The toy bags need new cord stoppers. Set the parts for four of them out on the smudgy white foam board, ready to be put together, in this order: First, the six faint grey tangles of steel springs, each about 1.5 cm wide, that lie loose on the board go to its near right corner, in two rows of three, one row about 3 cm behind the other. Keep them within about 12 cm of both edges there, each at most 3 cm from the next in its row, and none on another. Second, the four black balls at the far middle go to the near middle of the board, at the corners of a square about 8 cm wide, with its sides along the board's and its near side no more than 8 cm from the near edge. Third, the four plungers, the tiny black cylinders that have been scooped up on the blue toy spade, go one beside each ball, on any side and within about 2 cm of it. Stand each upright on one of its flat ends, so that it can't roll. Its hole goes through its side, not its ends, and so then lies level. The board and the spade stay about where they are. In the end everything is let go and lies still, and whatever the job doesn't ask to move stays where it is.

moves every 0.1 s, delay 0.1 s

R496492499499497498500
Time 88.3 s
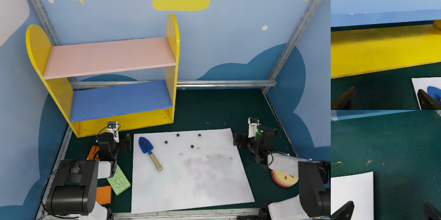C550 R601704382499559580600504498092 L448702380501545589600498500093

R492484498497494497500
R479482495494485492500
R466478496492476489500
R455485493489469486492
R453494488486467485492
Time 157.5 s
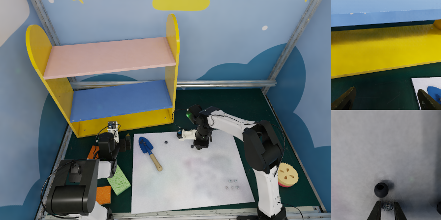C550 R547717371499600500518500598016 L448702380501545589600498500093

R500500495499499499495
R501500496499500499495
R501489495499499499506
R501478494
R509467481499495499500
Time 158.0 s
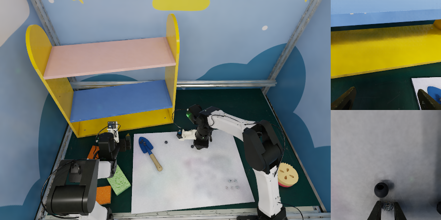C550 R547717370499600499518501598016 L448702380501545589600498500093

R516456469500492500500
R525456455502489501500
R530461446502487502500
R533474442502486502500
R532484442502485501500
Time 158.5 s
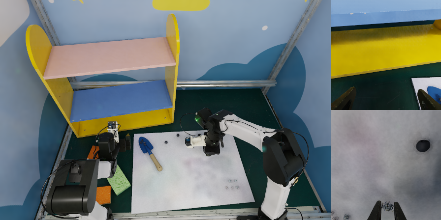C550 R557707355501600497510503599016 L448702380501545589600498500093

R531490444502485502500
R529491447504485503500
R524496455504489503500
R519502461504492502500
R508510479503495502500
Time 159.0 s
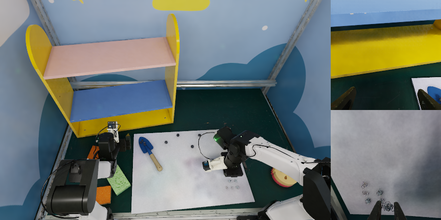C550 R572706331501600496496504600016 L448702380501545589600498500093

R499517492503496502500
R492516502503497502500
R490514506503497502500
R491509506503498502500
R492505505503498502500
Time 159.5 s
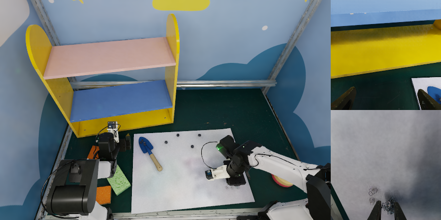C550 R574713327501600496494504600016 L448702380501545589600498500093

R493502503503498502500
R494502502502498501500
R495503501
R495503501
R495503500
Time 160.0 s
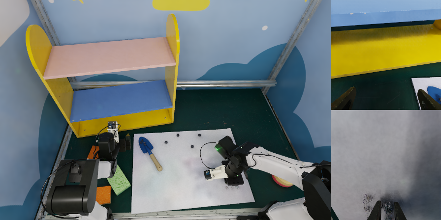C550 R573715328500600498493502600016 L448702380501545589600498500093

R495502500
R496501500
R496499500
R496498500
R497498500
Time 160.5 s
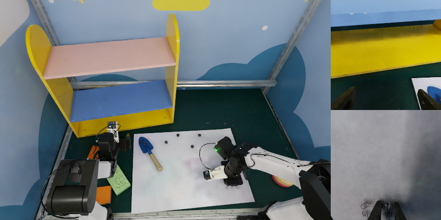C550 R572717328500600498493502600016 L448702380501545589600498500093

R497498500
R497498499
R497498499
R497498499
R497498499
R497498499
R497498500
R498498500
R499498501
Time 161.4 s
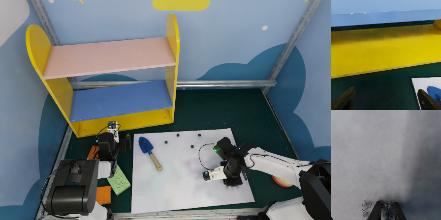C550 R571717328500600498492502600016 L448702380501545589600498500093

R499498501
hold
R500498501
R500498501
R500498501
R499498501
R499498501
R500498501
R500498501501501501514
R500498501501501501507
R499498501
R500498501
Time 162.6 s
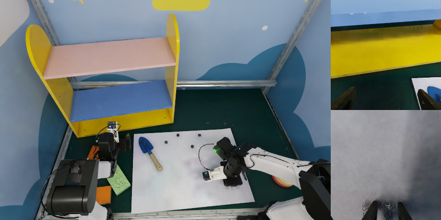C550 R571717328500600498491502600025 L448702380501545589600498500093

R500498501
R499498501
R499498501
R499488501
R499477502
R491466513
R483457526
R473465540500500500505
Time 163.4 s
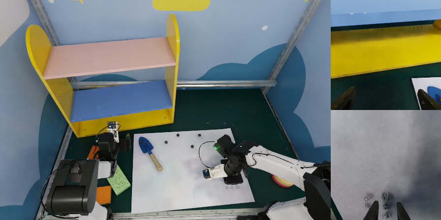C550 R570711330499600499492501600024 L448702380501545589600498500093

R470477544498500499505
R468490546497500498506
R467493547
R465493550
R464493551
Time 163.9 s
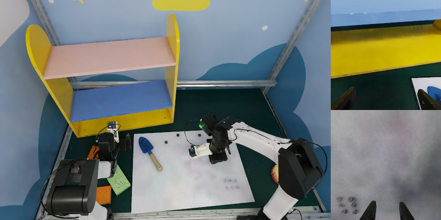C550 R556704350499600499491501600030 L448702380501545589600498500093

R466496547
R469499542
R478507528
R484513518
R492516506498501498500
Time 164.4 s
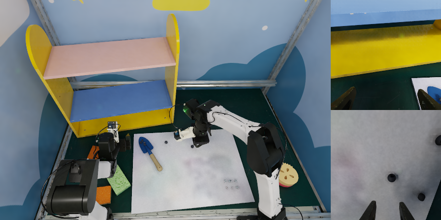C550 R542706369499600500491500600031 L448702380501545589600498500093

R494515503
R494512504
R495511505
R497509504
R498507502
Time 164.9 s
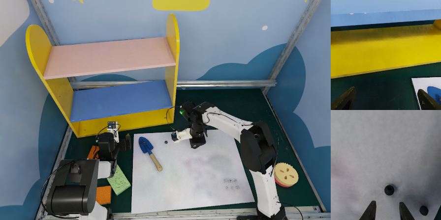C550 R540711370500600499492501600031 L448702380501545589600498500093

R499505501
R500504500
R500504500
R500504499
R500504499
R500504500
R500504500
R500504500
R500504500
R500504500
R500504500
R499506500
R499508500
R499509500
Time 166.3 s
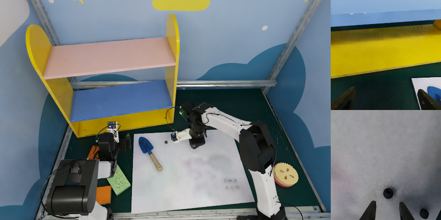C550 R540712370500600499492501600031 L448702380501545589600498500093

R499508500
R499507501
R498507501
R499506501
R499506500
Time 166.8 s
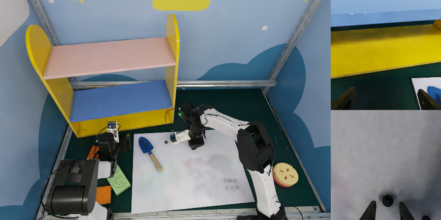C550 R539714370500600499492501600031 L448702380501545589600498500093

R499506500
R499506500
R499505501
R500503500
R501502500
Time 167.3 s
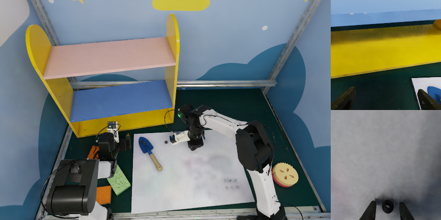C550 R538716370500600499492501600031 L448702380501545589600498500093

hold
hold
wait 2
R500500501500500500495
R500500501500500500495
R500500501500500500492
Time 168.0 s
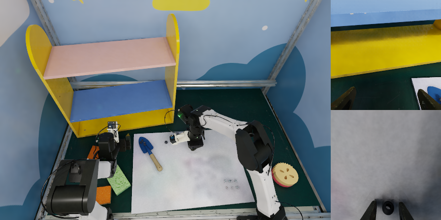C550 R538716370500600499492501600028 L448702380501545589600498500093

R500500501500500500492
R500500501500500500492
R500500501500500500492
R500500501500500500492
R500499501500500500494
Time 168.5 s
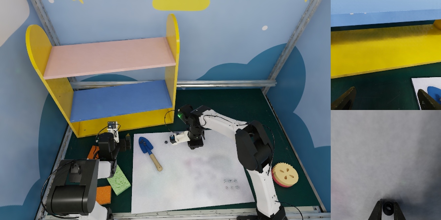C550 R538717370500600498492502600014 L448702380501545589600498500093

R500499501500500500494
R500499501500500500495
R500499501500500500495
R500488500500500500506
R500476498
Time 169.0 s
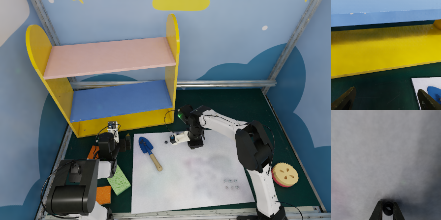C550 R539716370500600498492502600013 L448702380501545589600498500093

R502466481
R504460463
R507463441
R507465431
R507475428502501502500
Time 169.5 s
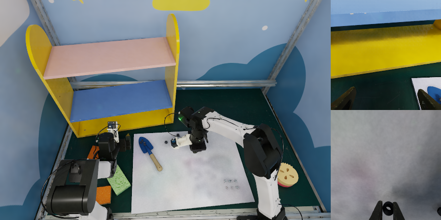C550 R540709358502600496491504599013 L448702380501545589600498500093

R506483431503502502500
R505489433503503503500
R504490434503503503500
R502495442503504504500
R501500448503504504500
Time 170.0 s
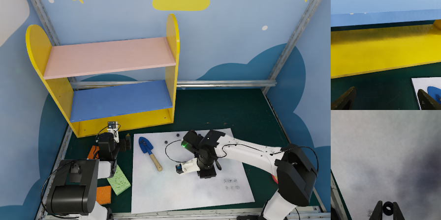C550 R544704328503600496488504599013 L448702380501545589600498500093

R498511469503505504500
R495518485502505503500
R492519499502505504500
R491517502502504504500
R492514501502502503500
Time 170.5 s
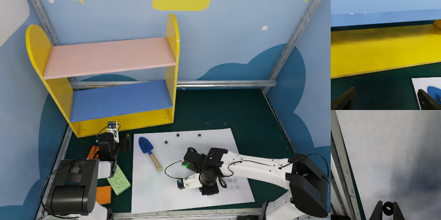C550 R545709317503600497491503600013 L448702380501545589600498500093

R494510500502501503500
R495507500
R497507500
R497507500
R498508499
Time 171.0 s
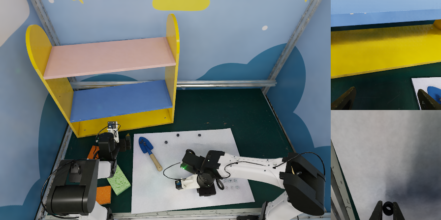C550 R543713317501600499492502600013 L448702380501545589600498500093

R499507499
R499507499
R499505499
R499504499
R500502499
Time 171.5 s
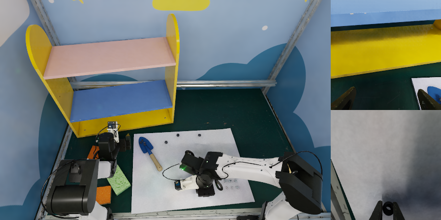C550 R542715317501600499492501600013 L448702380501545589600498500093

R501502499
R501502498
R501502498
R501501498
R501501498
R502501498
R502501498
R502501499
R501501498
R501501498
R501502498
R501502498
R501502498
R501503498
R501503498
R501502499
hold
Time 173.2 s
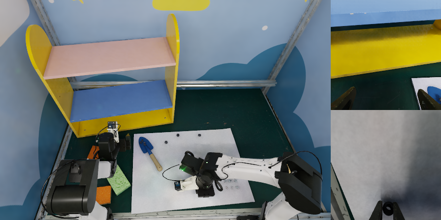C550 R542715317501600499492501600013 L448702380501545589600498500093

hold
R501501499500500500514
R501501499500500500507
hold
hold
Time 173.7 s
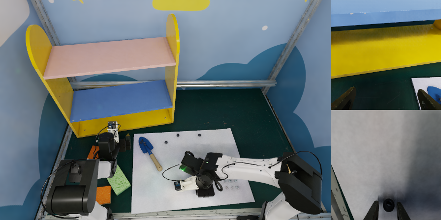C550 R542715317500600499492501600022 L448702380501545589600498500093

hold
hold
hold
R499488501
R500477502
R501466519
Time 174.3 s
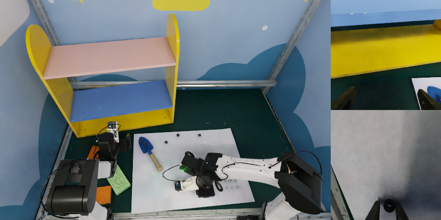C550 R543716317501600498492502600020 L448702380501545589600498500093

R502458536
R506464555501499502505
R512475564500498500505
R515489564498496498506
R515495564498494497500
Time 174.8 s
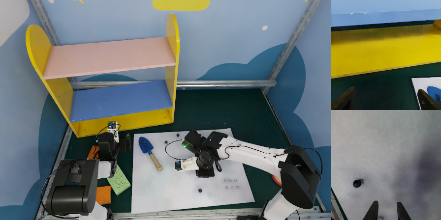C550 R543704335498600500497500600025 L448702380501545589600498500093

R513493565499494499505
R512491567499493500500
R512491567499494500500
R513493566499494499500
R514496560498494499500
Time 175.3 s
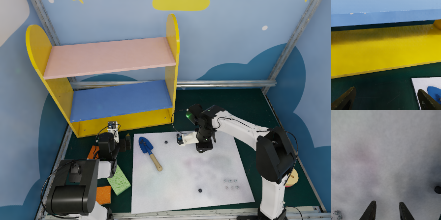C550 R545704364499600500496500600030 L448702380501545589600498500093

R515499556498495499500
R514506542497495499500
R512512530497496499500
R509515514497496499500
R506515507498497499500
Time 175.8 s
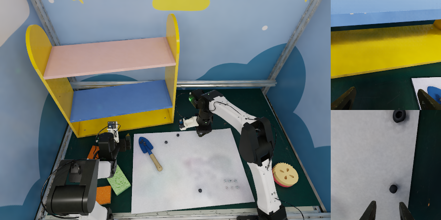C550 R548708385499600500495500600030 L448702380501545589600498500093

R504511505
R503511506
R504509504
R505508503
R505505502
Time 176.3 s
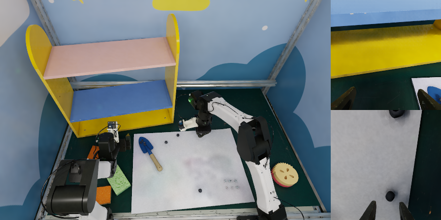C550 R548711386499600499493500600030 L448702380501545589600498500093

R505504502
R505503501
R505503501
R505503501
R506503501
R506503501
R506503501
R505503501
R505503501
R505503501
R505505501
R505508502
R504509501
R503509501
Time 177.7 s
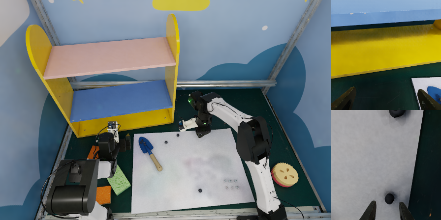C550 R548712386499600499493501600030 L448702380501545589600498500093

R503508501
R503507502
R503507502
R503507501
R503507501
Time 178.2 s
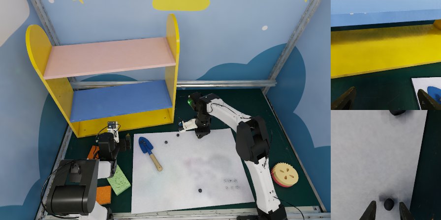C550 R548714387499600499492501600030 L448702380501545589600498500093

R503507501
R503505501
R504504501
R504503500
R504503500
